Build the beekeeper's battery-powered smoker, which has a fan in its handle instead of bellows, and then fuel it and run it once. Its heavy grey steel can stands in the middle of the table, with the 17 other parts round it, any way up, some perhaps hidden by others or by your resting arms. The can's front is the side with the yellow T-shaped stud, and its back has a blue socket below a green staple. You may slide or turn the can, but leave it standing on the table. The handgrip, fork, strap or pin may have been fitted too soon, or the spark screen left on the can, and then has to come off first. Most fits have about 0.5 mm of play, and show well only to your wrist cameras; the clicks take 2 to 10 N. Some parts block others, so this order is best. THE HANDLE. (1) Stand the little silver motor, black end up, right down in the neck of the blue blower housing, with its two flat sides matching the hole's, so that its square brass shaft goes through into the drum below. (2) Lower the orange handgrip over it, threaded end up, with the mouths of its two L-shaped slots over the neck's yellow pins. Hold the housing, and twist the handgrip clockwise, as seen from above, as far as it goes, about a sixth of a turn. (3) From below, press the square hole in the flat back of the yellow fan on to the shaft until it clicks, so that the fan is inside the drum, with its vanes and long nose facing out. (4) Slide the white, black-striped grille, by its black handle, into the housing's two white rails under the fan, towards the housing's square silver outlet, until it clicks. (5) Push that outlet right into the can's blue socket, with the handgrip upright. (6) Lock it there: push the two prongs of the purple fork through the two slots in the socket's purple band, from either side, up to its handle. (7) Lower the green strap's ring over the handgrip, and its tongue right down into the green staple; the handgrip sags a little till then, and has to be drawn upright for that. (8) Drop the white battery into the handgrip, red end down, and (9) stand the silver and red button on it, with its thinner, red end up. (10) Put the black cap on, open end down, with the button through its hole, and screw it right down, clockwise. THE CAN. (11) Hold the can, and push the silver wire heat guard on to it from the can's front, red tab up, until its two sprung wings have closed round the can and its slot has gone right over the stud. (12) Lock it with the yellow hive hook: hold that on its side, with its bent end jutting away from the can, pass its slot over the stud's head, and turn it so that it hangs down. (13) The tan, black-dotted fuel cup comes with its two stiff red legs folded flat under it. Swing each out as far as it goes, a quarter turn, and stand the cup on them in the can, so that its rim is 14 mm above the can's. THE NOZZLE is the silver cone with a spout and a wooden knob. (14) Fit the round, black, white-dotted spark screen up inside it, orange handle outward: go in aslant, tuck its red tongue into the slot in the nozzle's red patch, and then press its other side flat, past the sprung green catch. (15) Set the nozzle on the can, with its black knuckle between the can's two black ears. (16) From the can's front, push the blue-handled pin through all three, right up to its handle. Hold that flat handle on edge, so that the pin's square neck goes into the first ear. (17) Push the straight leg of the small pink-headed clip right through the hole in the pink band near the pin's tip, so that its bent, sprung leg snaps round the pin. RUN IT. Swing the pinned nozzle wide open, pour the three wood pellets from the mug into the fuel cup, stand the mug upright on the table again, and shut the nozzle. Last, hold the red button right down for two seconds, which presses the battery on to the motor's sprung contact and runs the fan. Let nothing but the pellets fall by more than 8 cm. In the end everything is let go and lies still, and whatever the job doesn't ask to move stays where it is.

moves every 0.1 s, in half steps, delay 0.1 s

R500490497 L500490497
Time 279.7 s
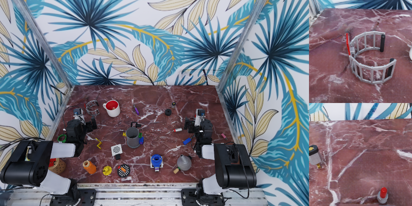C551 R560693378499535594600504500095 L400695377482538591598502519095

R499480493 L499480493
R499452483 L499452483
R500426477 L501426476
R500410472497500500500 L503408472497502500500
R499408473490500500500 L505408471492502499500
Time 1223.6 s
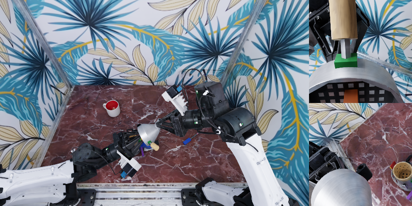C551 R504615320416551517545548576022 L494625316586470540539591484017

R499500506 L499492493
R499500506 L499492493
R499500506 L499492493
R501500504 L499492493
L499494493
L499494493
L498494494
L499494496
L499494496
L498494494
L498494494
L498494494
L499494496
L498494494
L498494494
L498494494
L495496494
L491498492
L479504486
L469512484
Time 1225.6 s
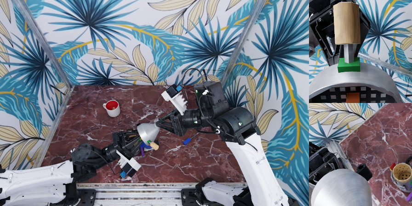C551 R503615321416551518545547576022 L493624316586469540540590484017

L462524482503502503500
L462532482505502506500
R502504499 L466526489518504509500
R502504499 L469522500530506512500
R502504499 L480516511551510518500
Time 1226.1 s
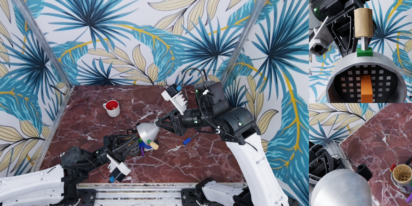C551 R503614321416551518544547576022 L486623313586466537541591488017

R503504500 L489514509566516521500
R503504500 L494506502576524521500
R503504500 L497496493583528520500
R502504499 L496482485583530517500
R502504499 L494468479585530513500
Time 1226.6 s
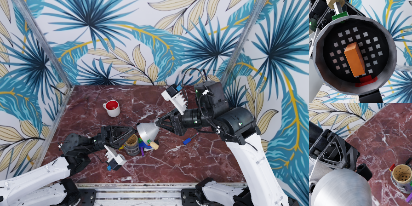C551 R503614321416551518544547576022 L483625321592468521529594519017

R502504499 L492474481580528513500
R502504499 L493486485573524513500
R502504499 L491496489567522513500
R502504499 L492498493561520512500
R503504500 L493502498556516512500
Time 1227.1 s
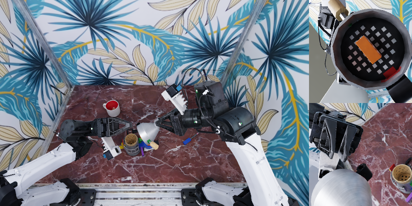C551 R503614321416551518544547576022 L481619321595470496528581551017

R503504500 L494502499550514511500
L494506502542512510500
R500504497 L497508505536510509500
R500504497 L498512507526506507500
L498514507518504506500
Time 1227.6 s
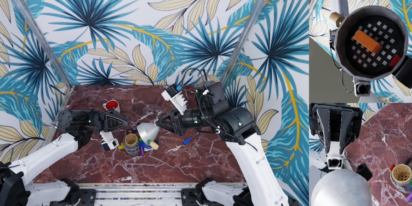C551 R503614321416551518545547576022 L480616322596479479530564571017

L499516508509502505500
L500514510
L502514512
L503512513
L503512513
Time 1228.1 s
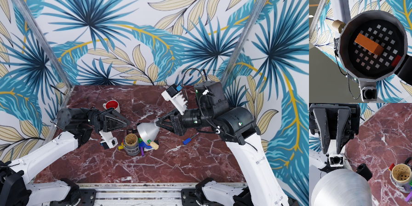C551 R503615321416551518545547576022 L479616321595483474531557576017

L504512515
L503512516496496501500
L503512516496496501500
L503512516496496501500
L503512513496496501500
L503510513496496501500
L503510513496496501500
L503510513496496501500
L501510514494496502500
L501510514496496501500
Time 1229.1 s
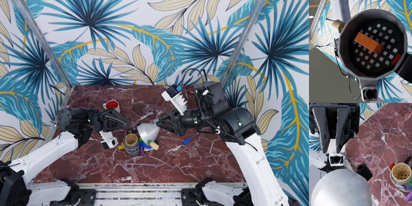C551 R503615321416551518545547576022 L479617321595483474531557576016

L503510513496496501500
L503510513
L503510513
L503510513
L503510513496498501500
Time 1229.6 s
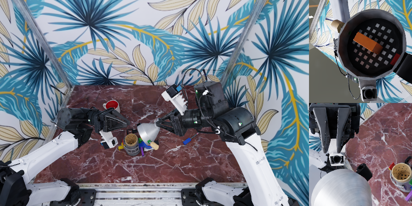C551 R503615321416551518545547576022 L479617321595483474531557576016

L503510513496498501500
L502508509
L499504506
L499502506
L499502506
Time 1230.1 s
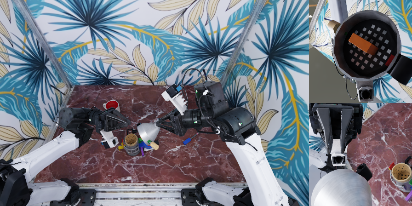C551 R503615321416551518545547576022 L480618322595484474530558576016

L499502506
L499502506
L499502506
L501502504
L501502504
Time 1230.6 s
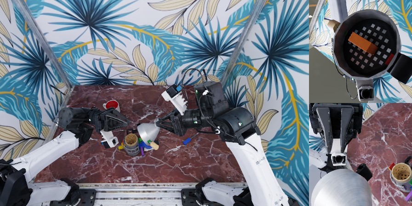C551 R503615321416551518545547576022 L479618322595483475530557576016

L501502504
L501502504
L501502504
L501502504
L501502504
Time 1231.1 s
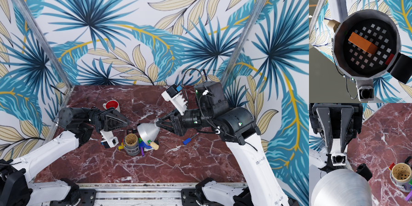C551 R503615321416551518545547576022 L479618322595483475530557576016

L500502503
hold
hold
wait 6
L502504509490498503500
L503508516481498505500
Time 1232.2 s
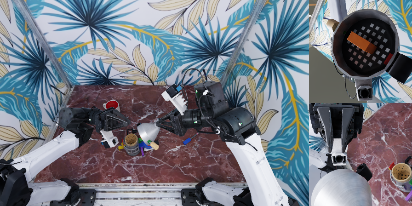C551 R503615321416551518545547576022 L479618322595483475530558576016

L506514533462496513500
L508520548444496517500
L510528564426494524500
L512530572415494525500
L511532574408492526500
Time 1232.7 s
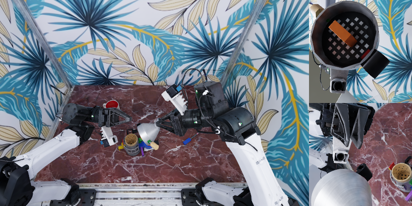C551 R503615321416551518545547576022 L480621329597485481523576561016

L509536572405492526500
L506542567402492525500
L504544566401492524500
L501548561400490522500
L498550558400490522500
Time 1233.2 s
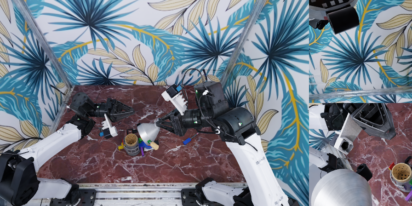C551 R503615321416551518545547576022 L481630344600495496505600505016

L494552553400490519500
L493552549400490519500
R491510505502500493490 L491556543400488516500
R483520508507500487490 L490556539400488516500
R464548522516498469490 L485556533402486515500
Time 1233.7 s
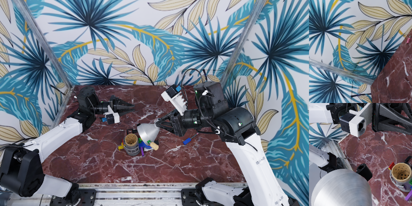C551 R503615321417552518545546577022 L479641355600508506496584446016

R447572540523500453490 L485554530402486515500
R430598559534502437490 L482554522402484512500
R425608573545504425490 L481556518401484511500
R429604581554504423490 L479556512401482511500
R433592585558504425490 L478552510402482510500
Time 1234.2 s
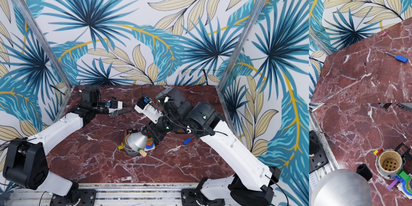C551 R490631322434573516549526584022 L476651361597522511500544410016

R443578585560504431490 L478548505404482508500
R447568581558502435490 L477548500404480508500
R454558573552502440490 L475546495404478508500
R459550570549502443490 L474544490404478508500
R471540560542502450490 L473540486405476507500
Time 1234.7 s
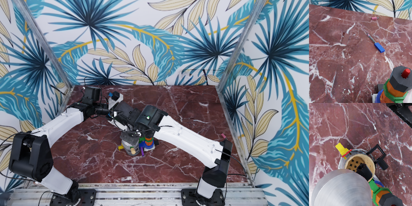C551 R473654332472589537544478587022 L469664364592538509517480404016

R483536549538502454490 L473538483405476507500
R499526540531502462490 L474534477405474507500
R506518533526502469490 L474530475407474509500
R514512527522502477490 L473526470407472509500
R516508523519502482490 L474524467407472509500
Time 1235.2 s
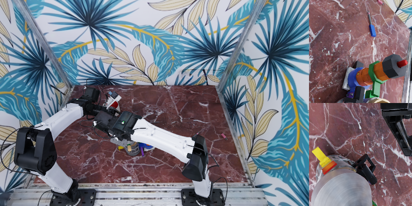C551 R466664338489587548537458583022 L463673362587549502538434435016

R515508519514502486490 L475520466411472508500
R515510516511502486490 L477516465414472508500
R515504516511500486490 L479510465421474507500
R515502516513500487490 L482504465425476506500
R517502515513502487490 L486498470436478503500
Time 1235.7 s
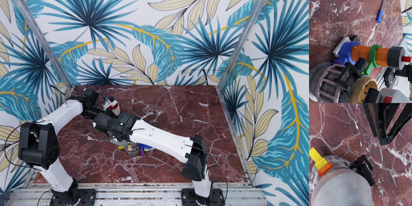C551 R466665338490586550536456582022 L457678358583555493553417480016

R517502515511502486490 L490496472443482503500
R516498513511502488490 L495492478457486501500
R516498513511502488490 L499490483468492498500
R516496513511502488490 L503488487481496495500
R517498512510502487490 L505488493488498494500
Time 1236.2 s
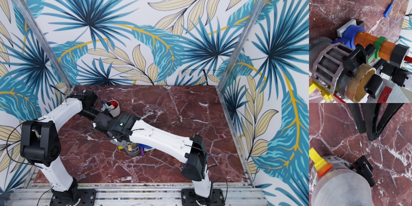C551 R466666339490586550536456582022 L454680354581557485559420513016

R517498512510502487490 L507488497492500493500
R517498512510502487490 L509488498495500494500
R517498512510502487490 L507486499497500493500
R519498513510502487490 L507486499497502493500
R516498513510500487490 L509486498498502491500
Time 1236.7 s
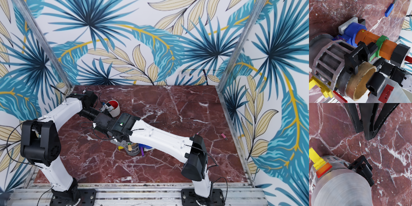C551 R466665339491585551536455582022 L454680354581557484559421517016

R512498508508500491490 L509486498498502491500
R509500508507500492490 L509488498498502491500
R508500507505500493490 L509488498498502491500
R508500507505500493490 L509488498498502491500
R508500507505500493490 L509488498498502491500
R508500507505500493490 L509488498498502491500
R508500507505500493490 L509488498498502491500
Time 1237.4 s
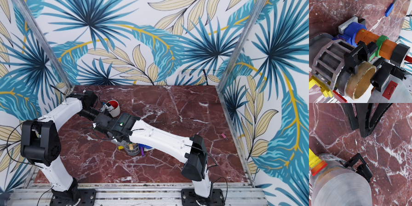C551 R467665339493585553535453581022 L453680354581557484559421517016

R508500507505500493490 L507488499499502493500
R507502505503502495490 L507490499499502493500
R505502503 L507490499501502494500
R504502502 L506492501501500494500
L506492501501500494500
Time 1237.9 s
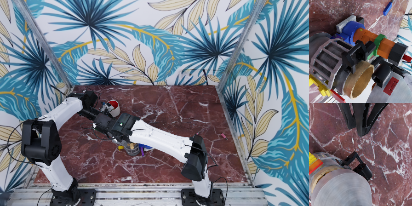C551 R468665340494584554534450580022 L454679353581556483558421518016

L506492501501500494500
L506492501501500494500
L506492501501500494500
L506492501501500494500
L504494499
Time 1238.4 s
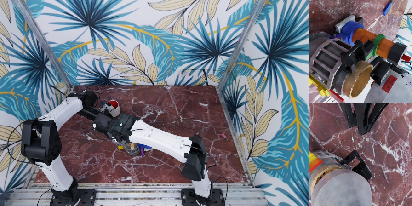C551 R468666340495584554533450580022 L454679353582555483558420518016

L504496499
R497496500
hold
hold
hold
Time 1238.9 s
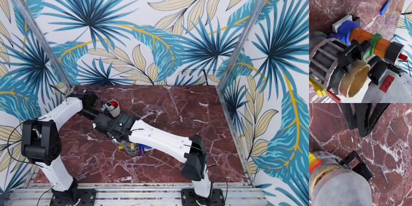C551 R468665340495584554534450580022 L454678353582554483556420518016

hold
hold
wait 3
R499506498
R499512498
R499514498
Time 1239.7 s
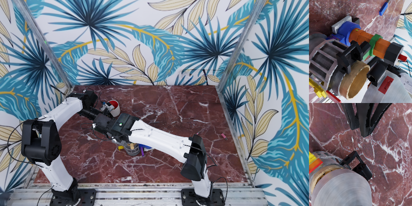C551 R468665340495584554534450580022 L454678354583554484556419518016

R499520498
R502526499
R502528499
R502520499
R500510500
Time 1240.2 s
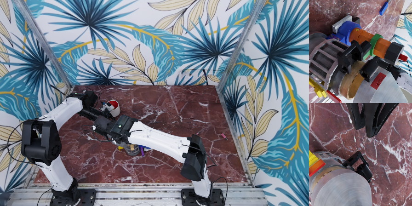C551 R468668340496584554533450580022 L454678354583554483556419518016

R500504500
hold
R504504499
R504504499
R504502499
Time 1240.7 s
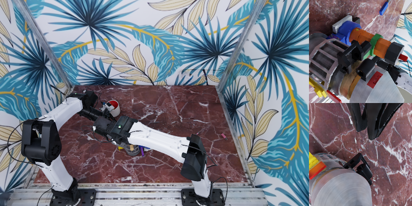C551 R467669340496584554534450580022 L454678354583554483556419518016

R503498500
R504498499
R504498499
R504498499
R504498499
R504498499
R504498499
R504504499
R504508499
R504506499
hold
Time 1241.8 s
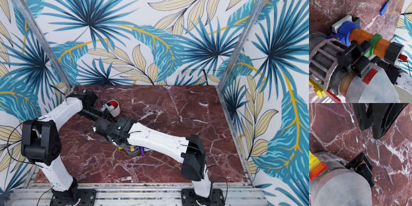C551 R467671340496584554533450580022 L454678354583554484556419518016

R504494499
R504492499
R504492499
R504492499
R504490499
R504490499
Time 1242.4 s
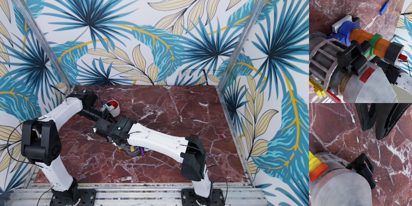C551 R467672340496584554533450580022 L454678354583554484556419518016

R503488500
R503488500
R503488500
R504488499
R504488499
R504494499
R503502500
R503508500
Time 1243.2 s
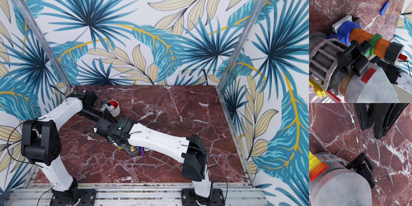C551 R467672340496584554534450580022 L454678354583554484556419518016

R501510502
R501504502
hold
R503494500
R503494500
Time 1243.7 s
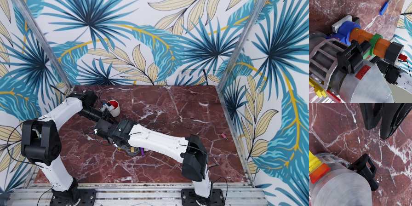C551 R467674340496584554533450580022 L454678354583554484556419518016

R503496500
R503496500
R503496500
R501496502
R501496502
R501496502
R501496502
R503496500
R503496500
R501500502
R501506502
R501512502
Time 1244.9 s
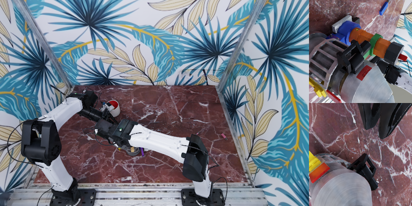C551 R467674340495584554534450580022 L454678354583554484556419518016

R501514502
R501508502
R500504500
R500504500
R500504500
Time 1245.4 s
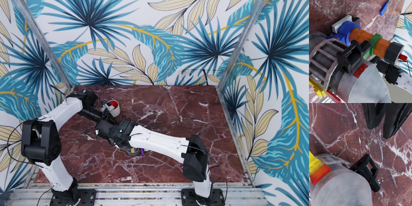C551 R468675340495584555534450580022 L454678354583554484556419518016

R501504502
R501504502
hold
R500504500
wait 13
R500502500500498500514
R500504500500498500514
R500502500500500500511
R503500497
R503500497
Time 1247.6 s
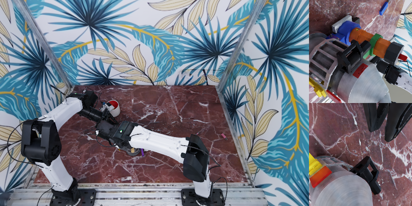C551 R467676340494583555534450580034 L454678354583554484556419518016

R505500496
R505500496
R505500496
R506500498
R506500498
R506500498
R505500496
R505500496
R505500496
R506500498
R505500496
R505500496
R505500496
R506500498
R507494492 L489492496505500506500
R507486489 L481486492511498514500
R506464482 L456470481522494531500
R503440475 L435460473532490549500
R501410473 L411452466542486564500
